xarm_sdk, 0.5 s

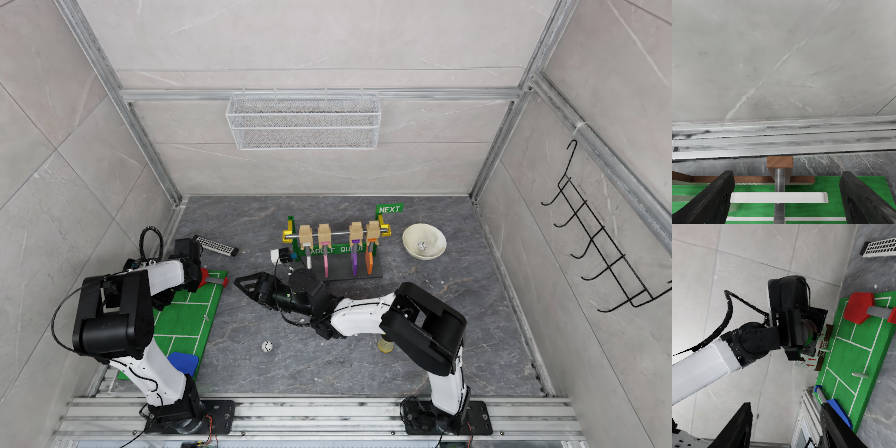R 251 183 200, 30 95 -6, 23 -14 -96, 51. L 301 494 81, 4 86 -50, 100 -5 -1, 77. Camera -128 -44 890, 64 0 -77, 0 -100 0
right.set_servo_cartesian([250.8, 183.0, 199.7, -93.8, -14.8, -16.6])
right.set_gripper_position(456)
left.set_servo_cartesian([301.0, 494.0, 80.9, -179.0, -60.0, 86.0])
left.set_gripper_position(692)

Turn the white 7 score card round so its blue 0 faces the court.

right.set_servo_cartesian([250.8, 183.0, 199.8, -93.7, -14.8, -16.7])
right.set_gripper_position(448)
left.set_servo_cartesian([299.8, 494.0, 80.5, -178.9, -59.9, 85.5])
left.set_gripper_position(315)
